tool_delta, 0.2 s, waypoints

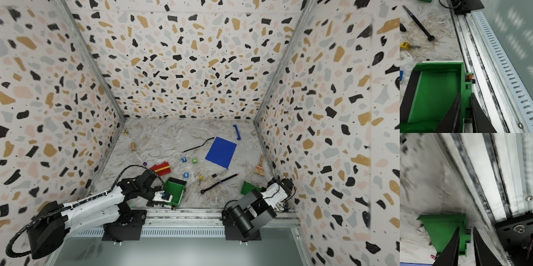R 374 846 212, 3 100 6, -45 6 -89, 23. L -148 815 197, 69 70 -18, -25 0 -97, 18. Camera 872, 3 76 64, 100 -4 0

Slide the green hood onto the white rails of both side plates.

R499499510500500500499 L498501501499499499482
